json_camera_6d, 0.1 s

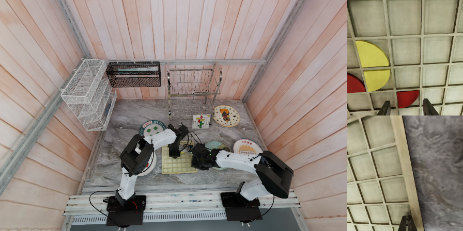R 134 306 876, -24 43 87, 95 30 11, 1. L 8 253 906, 4 67 74, 1 74 -67, 35. Camera 892, 1 -62 -78
{"right": {"position": [0.134, 0.306, 0.876], "rotation": [0.211, -0.850, 0.483, 0.948, 0.299, 0.111], "gripper": 0.001}, "left": {"position": [0.008, 0.253, 0.906], "rotation": [0.999, -0.035, -0.020, 0.013, 0.743, -0.669], "gripper": 0.035}}

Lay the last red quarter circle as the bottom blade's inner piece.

{"right": {"position": [0.152, 0.328, 0.881], "rotation": [0.199, -0.825, 0.528, 0.966, 0.255, 0.034], "gripper": 0.002}, "left": {"position": [-0.002, 0.232, 0.874], "rotation": [1.000, -0.006, -0.019, -0.008, 0.749, -0.663], "gripper": 0.034}}
